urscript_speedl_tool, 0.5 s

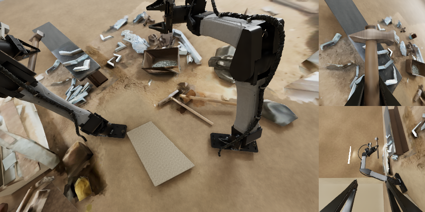R -51 258 514, -100 0 -7, 0 100 -2, 63. L -602 330 444, 14 71 70, 91 -37 19, 26. Camera 575, -5 91 41, 100 6 0

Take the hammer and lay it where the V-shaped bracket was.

speedl(in_tool([0.000, 0.000, 0.000, 0.00, 0.00, 0.00]), a=5) # right
rq_move(80) # right
speedl(in_tool([0.035, -0.134, -0.011, 0.30, 0.03, 0.21]), a=5) # left
rq_move(225) # left
